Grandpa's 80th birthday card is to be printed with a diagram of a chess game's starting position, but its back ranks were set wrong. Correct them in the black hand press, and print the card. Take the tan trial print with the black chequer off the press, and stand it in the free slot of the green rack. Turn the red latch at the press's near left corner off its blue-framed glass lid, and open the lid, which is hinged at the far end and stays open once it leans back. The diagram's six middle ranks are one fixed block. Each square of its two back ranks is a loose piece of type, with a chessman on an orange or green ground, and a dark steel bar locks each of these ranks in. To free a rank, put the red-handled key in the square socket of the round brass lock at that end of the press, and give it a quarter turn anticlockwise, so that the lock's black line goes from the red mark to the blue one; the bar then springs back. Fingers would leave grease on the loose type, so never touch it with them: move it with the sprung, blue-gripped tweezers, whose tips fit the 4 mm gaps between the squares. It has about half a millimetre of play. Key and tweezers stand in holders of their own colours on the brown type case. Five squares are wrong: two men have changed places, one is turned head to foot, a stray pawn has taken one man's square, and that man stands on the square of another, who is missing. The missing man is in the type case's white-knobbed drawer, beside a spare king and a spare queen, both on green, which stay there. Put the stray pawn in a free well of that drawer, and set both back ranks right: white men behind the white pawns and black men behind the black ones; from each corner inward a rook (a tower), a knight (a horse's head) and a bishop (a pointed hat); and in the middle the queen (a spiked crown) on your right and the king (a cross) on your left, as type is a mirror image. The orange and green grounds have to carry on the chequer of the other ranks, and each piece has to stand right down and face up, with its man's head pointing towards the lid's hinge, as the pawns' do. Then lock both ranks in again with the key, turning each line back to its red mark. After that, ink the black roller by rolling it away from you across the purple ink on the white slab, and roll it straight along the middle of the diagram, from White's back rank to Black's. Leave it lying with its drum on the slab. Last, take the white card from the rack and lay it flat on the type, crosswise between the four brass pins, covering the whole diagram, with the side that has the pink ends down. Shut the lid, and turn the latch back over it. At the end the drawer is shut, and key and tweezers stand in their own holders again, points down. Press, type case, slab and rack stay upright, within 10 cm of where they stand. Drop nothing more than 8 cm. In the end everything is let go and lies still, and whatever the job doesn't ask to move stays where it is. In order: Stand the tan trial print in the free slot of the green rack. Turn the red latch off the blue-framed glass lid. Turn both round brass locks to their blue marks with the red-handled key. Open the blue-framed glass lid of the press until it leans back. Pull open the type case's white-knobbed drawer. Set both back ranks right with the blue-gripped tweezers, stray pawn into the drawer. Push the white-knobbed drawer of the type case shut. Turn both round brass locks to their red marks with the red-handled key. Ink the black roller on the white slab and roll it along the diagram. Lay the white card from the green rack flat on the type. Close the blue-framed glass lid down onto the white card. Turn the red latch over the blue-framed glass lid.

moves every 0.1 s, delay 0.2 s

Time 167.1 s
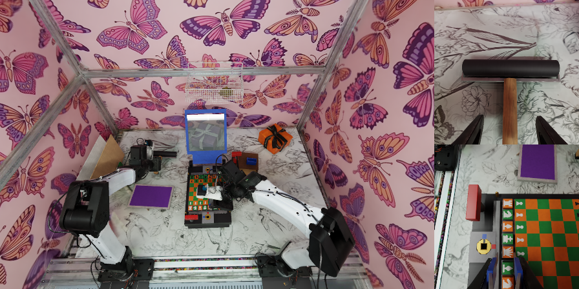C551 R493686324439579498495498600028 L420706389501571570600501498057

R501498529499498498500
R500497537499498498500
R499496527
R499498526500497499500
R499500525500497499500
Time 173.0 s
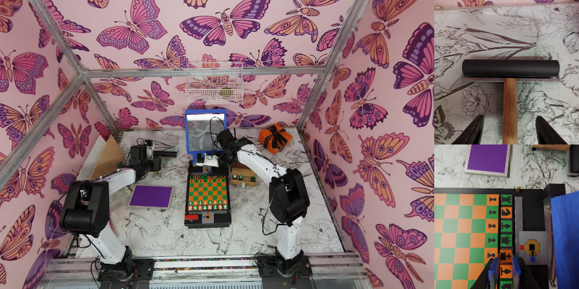C551 R491689361443582500494496600024 L420706389501571570600501498057

R501462499505500502500
R497468490505501502500
R495472482505501502500
R494478480505501502500
R494486479504501502500
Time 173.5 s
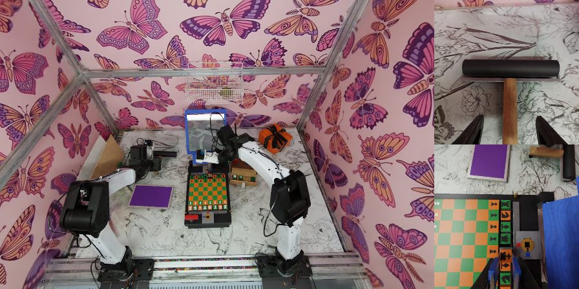C551 R491683361443582501494495600024 L420706389501571570600501498057

R494492483503501501500
R495495487503502501500
R495493490504502501500
R496491492505502502500
R498491495505501502500
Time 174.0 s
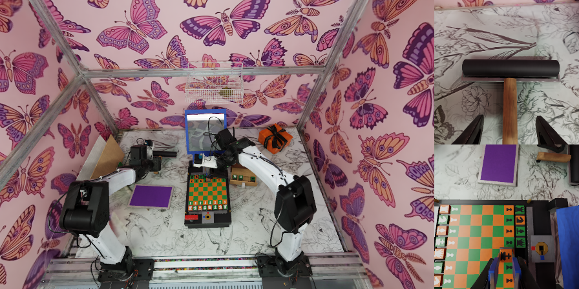C551 R490681354443582500495497600024 L420706389501571570600501498057

R499494497505501502500
R499497497505501501500
R499496497504501501500
R499492498505501501500
R498489499506500502500
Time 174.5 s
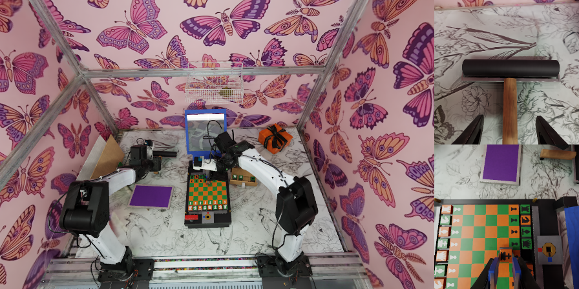C551 R490683352443582499496498600024 L420706389501571570600501498057

R498489499506500502500
R498489499505500502500
R499490498505500502500
R499490499505500501500
R499494499503500501500
